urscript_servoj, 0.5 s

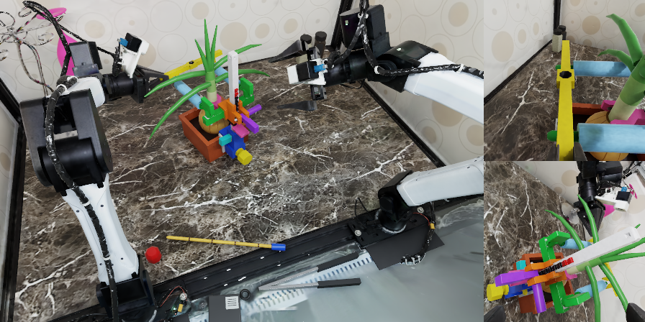R joints 19 60 57 -25 -40 -69, 261 -98 295, 42 83 -37, 71 -5 70, 94. L joints -4 115 88 -9 65 29, 481 125 211, 28 -92 -26, -95 -31 9, 12. Camera -237 166 730, 59 -21 -78, -34 -94 0
servoj([0.3349, 1.0508, 0.9884, -0.4416, -0.6945, -1.2019]) # right
rq_move(1) # right
servoj([-0.0751, 2.0086, 1.5283, -0.1589, 1.1426, 0.5103]) # left
rq_move(223) # left

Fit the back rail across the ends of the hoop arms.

servoj([-0.0795, 2.0233, 1.4935, -0.0921, 1.1356, 0.5106]) # left
rq_move(255) # left
